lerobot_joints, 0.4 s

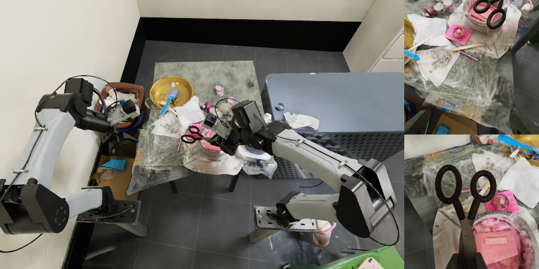R joints 38 71 46 -25 -22 -25, 222 -54 140, 24 66 -71, 95 -32 2, 17. L joints 4 66 61 -72 39 69, 216 219 199, 24 -61 -75, -94 -35 -1, 84. Camera -166 -30 821, 52 2 -86, 4 -100 0
{"right_j1.pos": 38.2, "right_j2.pos": 71.4, "right_j3.pos": 46.5, "right_j4.pos": -24.5, "right_j5.pos": -21.9, "right_j6.pos": -25.1, "right_grip.pos": 19, "left_j1.pos": 4.2, "left_j2.pos": 65.6, "left_j3.pos": 61.5, "left_j4.pos": -71.8, "left_j5.pos": 39.2, "left_j6.pos": 69.2, "left_grip.pos": 91}

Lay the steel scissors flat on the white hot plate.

{"right_j1.pos": 37.1, "right_j2.pos": 53.0, "right_j3.pos": 33.6, "right_j4.pos": -24.8, "right_j5.pos": 4.7, "right_j6.pos": 4.6, "right_grip.pos": 0, "left_j1.pos": 21.6, "left_j2.pos": 73.4, "left_j3.pos": 77.7, "left_j4.pos": -82.1, "left_j5.pos": 28.0, "left_j6.pos": 72.1, "left_grip.pos": 91}
